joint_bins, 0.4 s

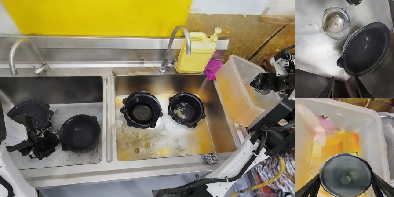R joints -51 133 133 -71 -23 -37, 382 -590 419, 50 2 -87, -13 -99 -10, 87. L joints 20 123 38 4 21 -27, 283 268 136, 25 -28 -93, 66 -65 38, 35. Camera -17 -1 1000, 51 -16 -84, -11 -99 12

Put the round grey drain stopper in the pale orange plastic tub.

135 147 132 128 132 135 195 131 156 125 165 143 129 84
